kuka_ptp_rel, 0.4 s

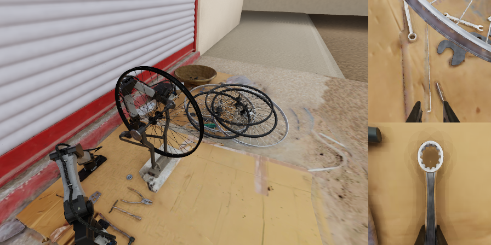R joints -34 128 98 -47 -8 -34, 406 -458 14, 24 -1 -97, 0 -100 1, 11. L joints 64 84 41 -4 -2 -2, 160 555 82, 27 64 -72, 92 -39 0, 26. Camera 837 -520 887, -37 70 -61, 88 47 0

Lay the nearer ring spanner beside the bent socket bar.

R: PTP_REL {A1 0.04, A2 -0.06, A3 -0.13, A4 0.18, A5 -0.05, A6 0.05}
R: GRIP(0.0)
L: PTP_REL {A1 0.13, A2 -0.27, A3 -0.31, A4 0.23, A5 0.32, A6 0.17}
L: GRIP(24.2)
